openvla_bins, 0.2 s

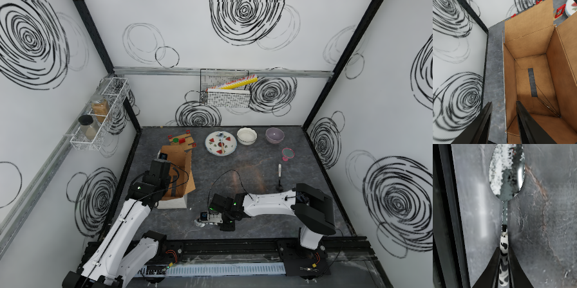R 22 365 825, -27 62 74, -1 -77 64, 13. L -259 141 766, -36 -7 93, 90 25 36, 40. Camera 884, 2 -64 -77

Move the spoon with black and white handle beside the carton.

128 128 128 128 128 128 18 126 128 137 128 128 128 83
